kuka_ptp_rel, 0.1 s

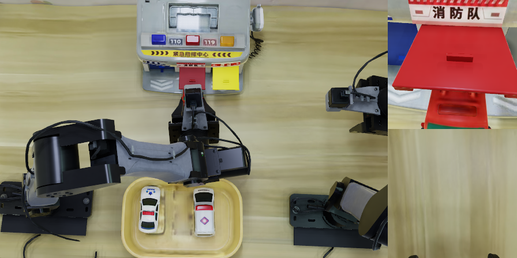R joints -21 74 60 -84 -19 -113, 178 -314 137, -1 37 -93, 100 1 0, 55. L joints -79 112 59 -27 -63 -80, 215 6 51, 89 9 -44, 10 -100 0, 41. Camera -87 -10 1053, 24 1 -97, 4 -100 0

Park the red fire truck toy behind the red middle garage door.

R: GRIP(55.1)
L: PTP_REL {A1 0.69, A2 0.23, A3 -0.47, A4 2.33, A5 -0.36, A6 1.75}
L: GRIP(0.0)
